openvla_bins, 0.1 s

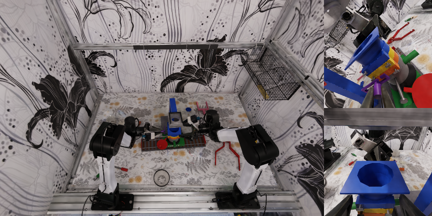R 107 123 865, -99 9 11, 0 -77 64, 70. L -7 134 889, 100 -1 9, 0 100 9, 11. Camera 897, -1 -64 -77

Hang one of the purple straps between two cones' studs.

128 129 128 128 128 128 154 128 128 128 128 128 128 0
